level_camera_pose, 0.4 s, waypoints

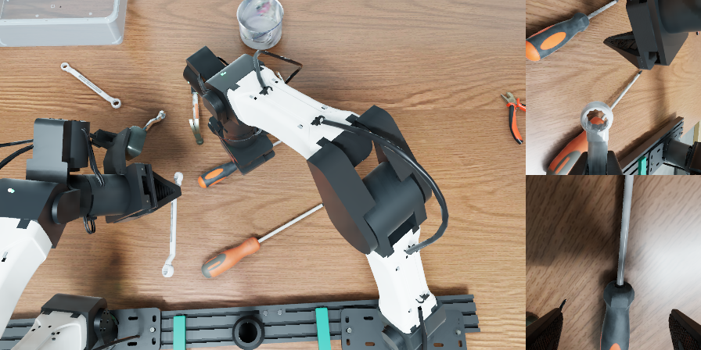R -50 790 331, -3 100 3, 56 4 -83, 67. L -151 687 221, 68 69 25, 71 -71 3, 10. Camera 841, -1 94 34, 100 2 0
R487698333497600503556504417067 L462672305568569525571429503010

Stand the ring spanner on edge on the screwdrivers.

R499683327482596519570527433054 L462672305568569525571429503000
